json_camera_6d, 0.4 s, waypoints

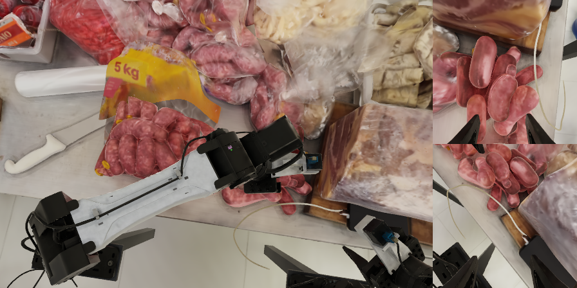R 281 190 584, -38 -25 89, 75 -64 14, 60. L 123 63 652, 46 22 86, 0 97 -24, 52. Camera 777, 1 -22 -98
{"right": {"position": [0.281, 0.190, 0.584], "rotation": [-0.537, -0.721, -0.438, 0.752, -0.645, 0.140], "gripper": 0.060}, "left": {"position": [0.123, 0.063, 0.652], "rotation": [0.889, -0.110, -0.444, -0.001, 0.970, -0.242], "gripper": 0.052}}

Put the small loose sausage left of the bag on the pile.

{"right": {"position": [0.281, 0.190, 0.584], "rotation": [-0.537, -0.721, -0.438, 0.751, -0.645, 0.141], "gripper": 0.060}, "left": {"position": [0.007, 0.029, 0.558], "rotation": [0.785, -0.566, -0.252, 0.528, 0.824, -0.206], "gripper": 0.060}}
